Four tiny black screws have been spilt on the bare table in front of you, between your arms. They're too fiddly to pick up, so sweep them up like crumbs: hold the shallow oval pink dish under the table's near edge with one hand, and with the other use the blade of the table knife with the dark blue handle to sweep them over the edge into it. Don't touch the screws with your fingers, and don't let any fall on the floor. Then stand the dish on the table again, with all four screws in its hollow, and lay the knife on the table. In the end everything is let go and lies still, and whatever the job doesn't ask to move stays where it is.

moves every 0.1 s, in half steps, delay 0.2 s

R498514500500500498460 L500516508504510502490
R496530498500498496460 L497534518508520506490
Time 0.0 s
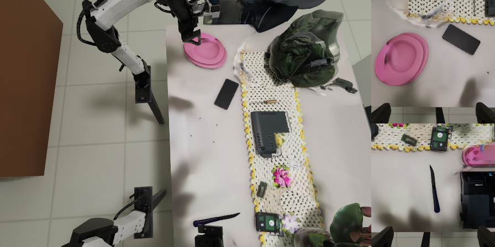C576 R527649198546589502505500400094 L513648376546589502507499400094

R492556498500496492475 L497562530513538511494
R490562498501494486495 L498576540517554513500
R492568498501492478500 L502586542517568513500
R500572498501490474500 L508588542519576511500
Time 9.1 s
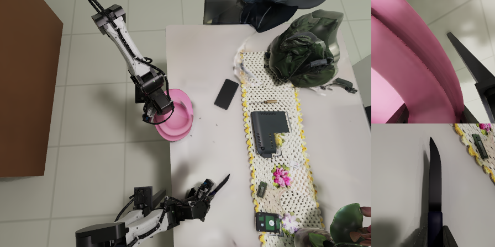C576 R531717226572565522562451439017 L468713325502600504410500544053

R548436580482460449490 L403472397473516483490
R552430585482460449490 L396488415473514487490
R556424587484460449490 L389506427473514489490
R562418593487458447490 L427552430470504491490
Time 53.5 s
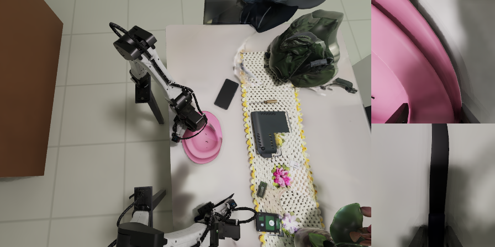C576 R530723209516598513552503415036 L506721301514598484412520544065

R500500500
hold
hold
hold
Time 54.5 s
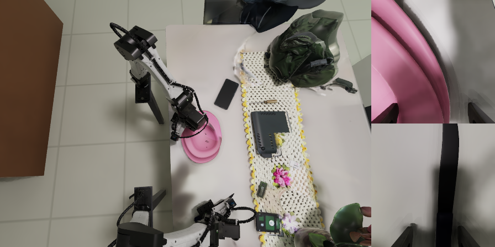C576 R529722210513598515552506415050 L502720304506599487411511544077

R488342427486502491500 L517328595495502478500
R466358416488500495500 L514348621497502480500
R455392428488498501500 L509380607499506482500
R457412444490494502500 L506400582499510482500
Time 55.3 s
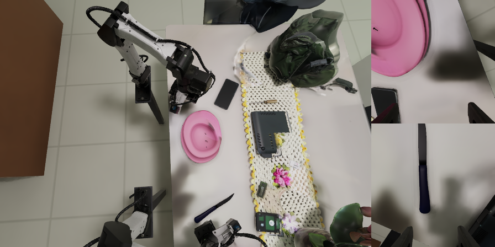C576 R525696197514598513549505413050 L502692326505599487409510541077

R505454486490498490500 L530446495495504472500
R507454486489498487500 L530446495495504472500
R505462486490498490500 L528452497495502474500
R501478488492500496500 L520470501499502480500
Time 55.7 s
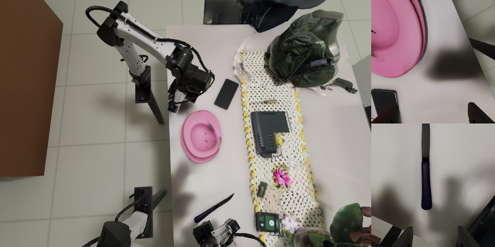C576 R524694197513598514551505414050 L501690326505599486411511544077

R496496490494500502500 L516490505503500488500
R498504490 L514500503504500492500
R498504492 L514502501
R500504494 L512500499
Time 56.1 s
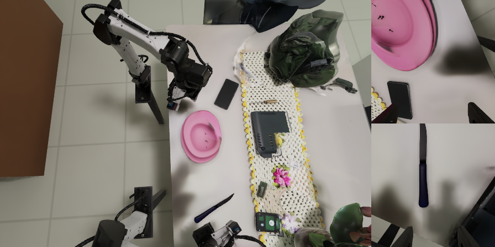C576 R524690196517598511552501415050 L503685326513598484412518544077

R502504498 L508502498
R502504500 L506502496
R504502500 L504502496
R504502500 L502502498
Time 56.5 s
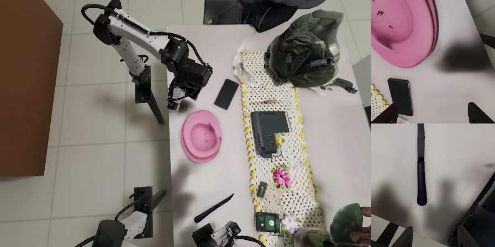C576 R524690195516598510552500414050 L504685327514598486412519544077

R504502500
R502504502
R500504502
hold
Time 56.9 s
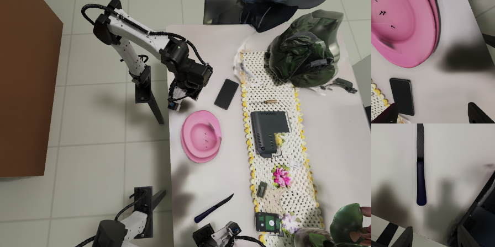C576 R524690195516598510552500414050 L504685327515598485413520544077

hold
hold
hold
hold
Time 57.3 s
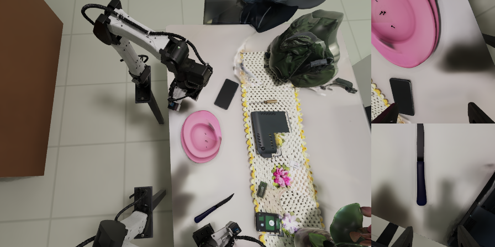C576 R524690195516598510552500414050 L504685327515598485413520544077

hold
hold
hold
hold
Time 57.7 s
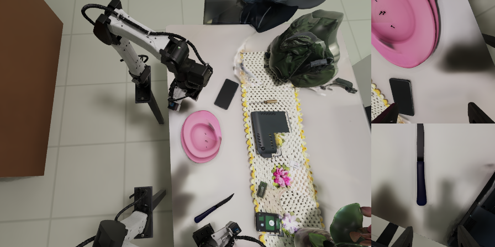C576 R524690195516598510552500414050 L504685327515598486413520544077

hold
hold
hold
hold
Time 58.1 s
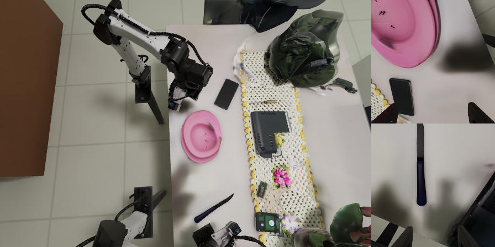C576 R524690195516598510552500414050 L504685327515598486413520544077

done
